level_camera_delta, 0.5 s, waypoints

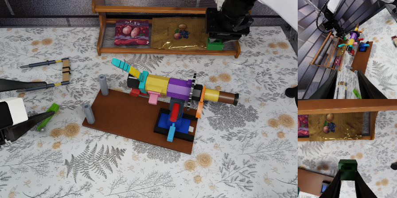R 193 428 521, -1 93 37, 100 2 -5, 30. L -179 328 236, 79 29 53, 21 69 -69, 49. Camera 590, 1 81 59, 100 -1 0

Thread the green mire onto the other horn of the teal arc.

R435438483513467498470 L501500498500502499501
